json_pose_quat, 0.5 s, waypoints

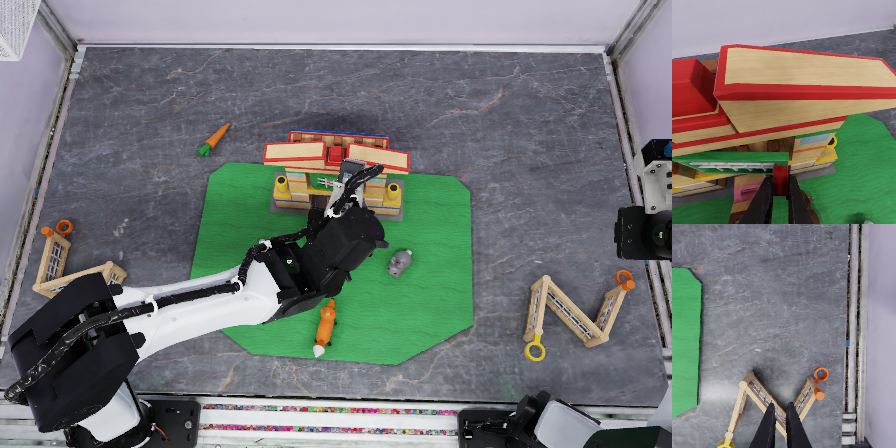R 268 -410 197, 41 0 -91, 1 -100 0, 9. L 339 -34 130, 84 -22 -50, -24 -97 1, 11. Camera -1 -28 863, 38 3 -93, 3 -100 -2
{"right": {"position": [0.268, -0.410, 0.197], "rotation": [0.001, 0.978, 0.003, 0.208], "gripper": 0.009}, "left": {"position": [0.339, -0.034, 0.130], "rotation": [0.067, 0.859, -0.103, 0.497], "gripper": 0.011}}

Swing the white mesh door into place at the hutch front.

{"left": {"position": [0.326, -0.027, 0.129], "rotation": [0.115, 0.845, -0.195, 0.484], "gripper": 0.009}}
